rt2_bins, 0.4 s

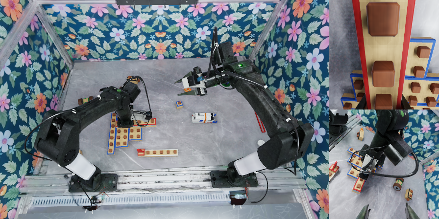R 272 -64 329, 1 90 -44, 84 23 49, 43. L 253 162 90, 6 -1 -100, -100 -2 -6, 33. Camera -148 10 877, 51 -2 -86, -3 -100 1

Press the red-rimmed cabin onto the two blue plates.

0 128 128 128 128 128 128 143 127 127 122 129 128 127 255
